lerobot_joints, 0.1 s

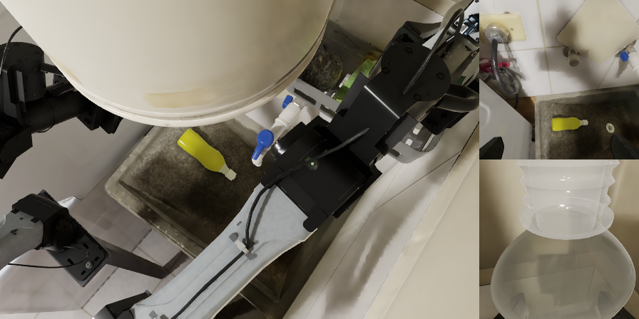R joints -6 96 107 -20 1 0, 512 -211 715, 98 -12 -16, -12 -99 0, 64. L joints 18 45 42 -33 16 11, 274 195 483, 83 -2 -55, -2 -100 -1, 92. Camera 143 -201 1124, 24 21 -95, 66 -75 0
{"right_j1.pos": -5.9, "right_j2.pos": 96.0, "right_j3.pos": 107.3, "right_j4.pos": -20.2, "right_j5.pos": 0.9, "right_j6.pos": 0.1, "right_grip.pos": 70, "left_j1.pos": 18.0, "left_j2.pos": 44.8, "left_j3.pos": 42.4, "left_j4.pos": -32.6, "left_j5.pos": 15.9, "left_j6.pos": 11.3, "left_grip.pos": 100}

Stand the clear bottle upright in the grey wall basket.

{"right_j1.pos": -6.0, "right_j2.pos": 96.1, "right_j3.pos": 106.8, "right_j4.pos": -19.9, "right_j5.pos": 0.8, "right_j6.pos": 0.2, "right_grip.pos": 64, "left_j1.pos": 18.0, "left_j2.pos": 44.8, "left_j3.pos": 42.4, "left_j4.pos": -32.6, "left_j5.pos": 15.9, "left_j6.pos": 11.3, "left_grip.pos": 100}
